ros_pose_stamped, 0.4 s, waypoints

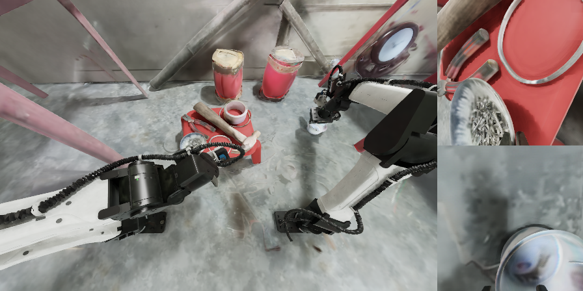R 439 -486 63, 22 -20 -95, -12 -98 18, 32. L 212 75 178, 75 -14 -64, -64 -39 -66, 5. Camera 41 5 564, 47 0 -88, 0 -100 -1
right_pose: {position: {x: 0.4388, y: -0.4855, z: 0.0628}, orientation: {x: 0.987, y: -0.050, z: 0.117, w: 0.096}}
right_gripper: {position: 0.0317}
left_pose: {position: {x: 0.2124, y: 0.0755, z: 0.1782}, orientation: {x: -0.739, y: 0.525, z: -0.383, w: 0.176}}
left_gripper: {position: 0.0046}

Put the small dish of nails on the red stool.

right_pose: {position: {x: 0.4387, y: -0.4814, z: 0.0392}, orientation: {x: 0.989, y: -0.043, z: 0.117, w: 0.078}}
right_gripper: {position: 0.0321}
left_pose: {position: {x: 0.2114, y: 0.0793, z: 0.1628}, orientation: {x: -0.736, y: 0.534, z: -0.375, w: 0.182}}
left_gripper: {position: 0.0000}
